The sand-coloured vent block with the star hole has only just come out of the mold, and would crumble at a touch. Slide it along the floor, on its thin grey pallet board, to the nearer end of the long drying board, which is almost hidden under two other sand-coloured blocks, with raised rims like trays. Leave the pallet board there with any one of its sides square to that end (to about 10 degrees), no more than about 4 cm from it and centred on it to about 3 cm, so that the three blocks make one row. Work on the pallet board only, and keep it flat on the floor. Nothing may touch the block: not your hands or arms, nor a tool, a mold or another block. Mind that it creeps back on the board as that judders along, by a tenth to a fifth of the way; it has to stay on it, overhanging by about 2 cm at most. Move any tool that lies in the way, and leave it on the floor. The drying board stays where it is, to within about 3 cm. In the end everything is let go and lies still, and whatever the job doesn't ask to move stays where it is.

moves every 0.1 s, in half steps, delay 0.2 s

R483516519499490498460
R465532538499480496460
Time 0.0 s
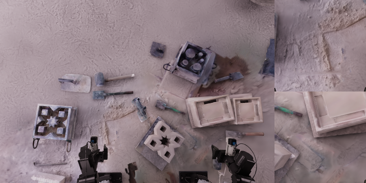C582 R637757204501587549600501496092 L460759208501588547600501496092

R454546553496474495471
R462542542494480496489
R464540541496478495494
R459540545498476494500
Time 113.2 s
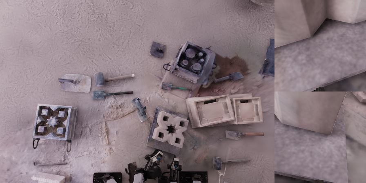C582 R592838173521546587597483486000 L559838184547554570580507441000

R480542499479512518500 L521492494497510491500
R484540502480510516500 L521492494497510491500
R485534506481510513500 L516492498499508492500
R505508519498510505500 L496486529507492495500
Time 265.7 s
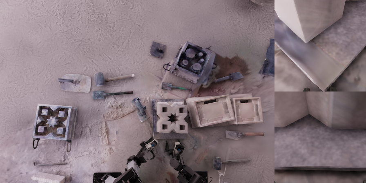C582 R589842199493549587600507504090 L552840203559555560571501429023

R502512518495500498500 L508498504
R501510519 L511500507
R498510518496498500500 L515502512497496499500
R496510523496500500500 L518506515
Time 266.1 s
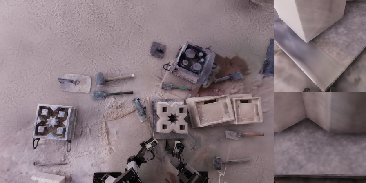C582 R590842201493550587600507503090 L552840203559555560571501430023

R496510525 L521504511
R496508525 L518504508
R496508525 L518504508
R496508525 L518504508
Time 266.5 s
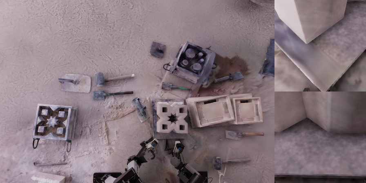C582 R590842201493550587600507503090 L553840203558555560571501430023

R496508525 L518504508
R496508525 L518504508
R496508525 L518504508
R496508525 L518504508
R496508525 L518504508
R496508525 L518504508
R496508525 L518504508
R496508525 L518504508
R496508525 L518504508
R496508525 L518504508
R486490548507504508500 L516506509
R475474571514508514500 L512510509497500499500
R468464586520510518500 L510512509
R450428612533508526500 L540478517503506486500
R434392639548508531500 L572442529509512473500
R437394636548506531500 L570444528510512475500
R500500500500500500500 L500500500500500500500
R500500500500500500500 L500500500
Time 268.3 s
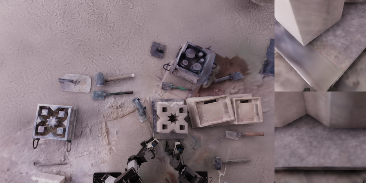C582 R589841200494548587600509502090 L554840204560554559570500429023

R494490500 L497498499
R487476517509502512500
R492486514505502507500
R492486514505502507500
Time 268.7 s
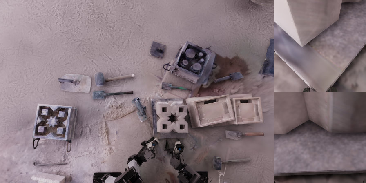C582 R589841200494548588600509502090 L554840204561554558570499428023

R493494509501494502500 L499494498501494502500
R493502505498486494500 L501490497501488504500
R495502508495486493500 L500486500503488501500
R497506510495488493500 L503486503502490499500
R499508515496494495500 L507488506501494497500
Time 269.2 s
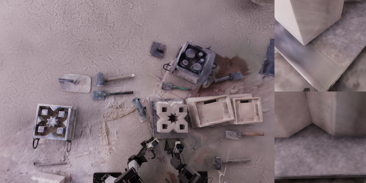C582 R589840201492547588599510504090 L554840204558555560571501430023

R498506518497498499500 L509490507
R498504522 L512490509
R495504527499500503500 L515494512
R495504534 L518496515
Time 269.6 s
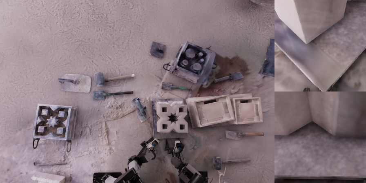C582 R589841202491549587600508506090 L553840204557555561573501431023

R495504538500502504500 L522500520
R495502538 L523498517
R495502538 L523500517
R493502539 L523500517
R493502539500502504500 L523498517
R493502539500504504500 L521500518
R493502539500504506500 L521498518
R493502539500504506500 L523498517
R493502539500504506500 L523500517
R493502539500504506500 L523498517
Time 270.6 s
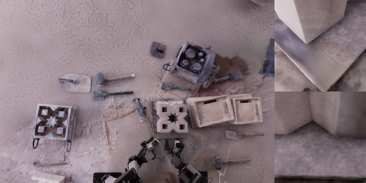C582 R589841202491549587600507506090 L553840204557555561573501431023

R493502539500504506500 L523498517
R493502539500504506500 L523498517
R493502539500504506500 L523498517
R493502539500504506500 L523498517
R493502539500504506500 L523498517
R482482560507506514500 L521500516
R470464581516508522500 L518502515499500498500
R458446601523508528500 L514506514
R448424615531508531500 L516504513
R448426613531506531500 L516504513
R438404627540504532500 L516506513
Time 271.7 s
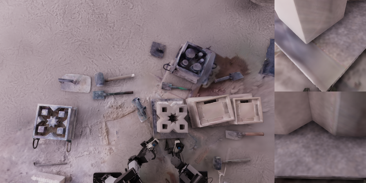C582 R589841202492549586600507505090 L553840204557555561573501431023

R438404627540502532500 L516506513
R439406625539502530500 L514506514
R439408625538502529500 L514506514
R439408625538502529500 L516506513
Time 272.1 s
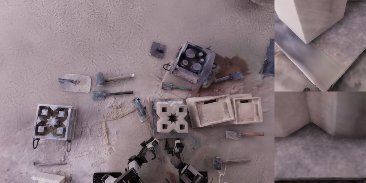C582 R589841202492549587599509504090 L553840204557555561573501431023

R439408625538500529500 L516506513
R439408625538500529500 L516506513
R439408625538500529500 L516506513
R439408625538500527500 L516506513
R439408625539500526500 L516506513
R439408625539500526500 L516506513
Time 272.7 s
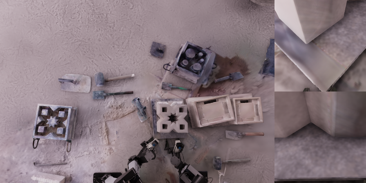C582 R589841202492549587599510503090 L553840204557555561573501431023

R441410624539500526500 L516506513
R441410624539500526500 L516506513
R441410624539500524500 L516506513
R500500500500500500500 L500500500
hold
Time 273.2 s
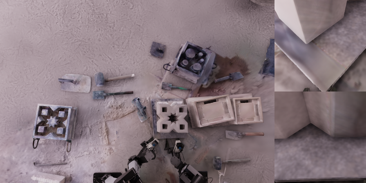C582 R589841202492549587599511502090 L553840204557555561573501431023

R500502500
hold
hold
R503504501
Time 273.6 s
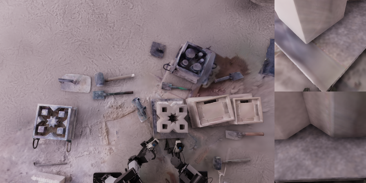C582 R589841202492548588599513502090 L553840204557555561573501431023

R503504501
hold
hold
hold
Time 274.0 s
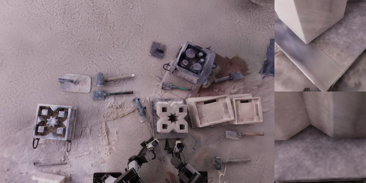C582 R589840202492547588599513502090 L553840204557555561573501431023

R511514494496496489500 L506498498
R520522486492492484500 L511496496
R524526485491492480500 L516492496
R515518494493494486500 L518492496
R507510502495496491500 L516492496
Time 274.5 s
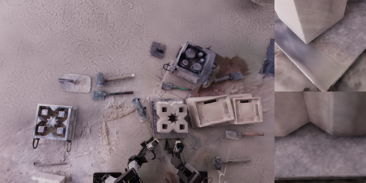C582 R590842202492548587599509504090 L553840204557555561573501431023

R505510509494500496500 L516492503
R504512511495500498500 L515494505
R504512516493502498500 L515494507
R502514518494502500500 L521498509
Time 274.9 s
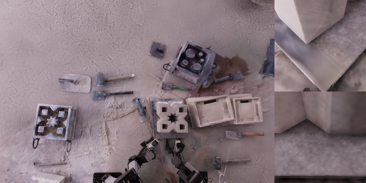C582 R591842202493549587600506505090 L553840204557555561573501431023

R501510525 L524500513
R500512530497504503500 L528502517
R502512529496504501500 L528504517
R502512529496504501500 L528502517
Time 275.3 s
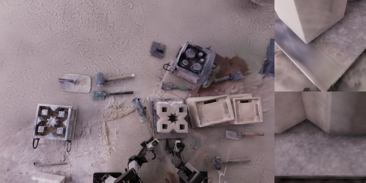C582 R591842202493549587600506504090 L553840204557555561573501431023

R502512529496504501500 L526502518
R502512529496504501500 L526502518
R502512529 L526502518
R502512529 L526502518
R500512530 L526502518
R502512529 L526502518
R500512530 L526502518
R500512530 L526502518
R502512529 L526502518
R500512530 L526502518
R502512529 L526502518
R500512530 L526502518
R496494553507510506500 L523504517499500498500
R492474577517514511500 L520506514
R489464591523518515500 L518508515
R484430619537522518500 L553472521503508486500
R481394645553526521500 L585436528509514471500
R482396643550522520500 L583440529509514473500
R483400638547520519500 L572442527510510475500
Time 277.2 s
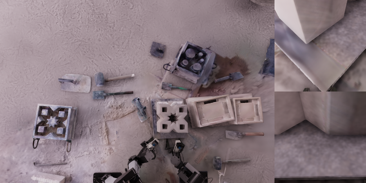C582 R591842202495549587600507502090 L554840204557556560572501431023

R500500500500500500500 L500500500500500500500
R500500500500500500500
R499502498503504503500 L499498496
R503496508507506506500 L500498496
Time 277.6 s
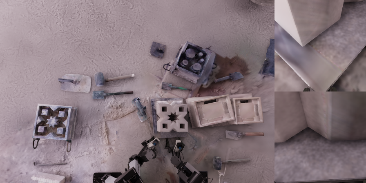C582 R590841203495546589600508501090 L555840204558555560572499431023

R505504502 L500498496
R503500503 L500498496
R503498501 L501498497
L503498497
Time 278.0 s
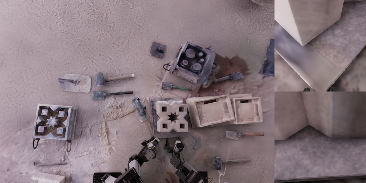C582 R590841203495544590600509501090 L555840204558555560572499431023

L504498499
R513510495492496496500 L505494496503498501500
R524520491486490492500 L505492496504496500500
R524522489484486491500 L504488500504494500500
